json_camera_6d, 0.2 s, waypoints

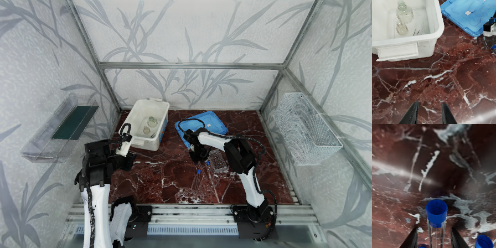R 79 239 934, 5 77 64, 94 -25 24, 36. L -250 145 703, 24 -6 97, 94 27 -21, 26. Camera 884, 0 -64 -77
{"right": {"position": [0.079, 0.239, 0.934], "rotation": [-0.345, -0.591, 0.729, 0.938, -0.254, 0.237], "gripper": 0.036}, "left": {"position": [-0.250, 0.145, 0.703], "rotation": [0.253, -0.960, -0.120, 0.938, 0.274, -0.213], "gripper": 0.026}}

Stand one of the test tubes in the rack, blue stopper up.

{"right": {"position": [0.086, 0.247, 0.929], "rotation": [-0.347, -0.554, 0.757, 0.935, -0.269, 0.232], "gripper": 0.036}, "left": {"position": [-0.250, 0.145, 0.703], "rotation": [0.253, -0.960, -0.120, 0.938, 0.273, -0.213], "gripper": 0.026}}
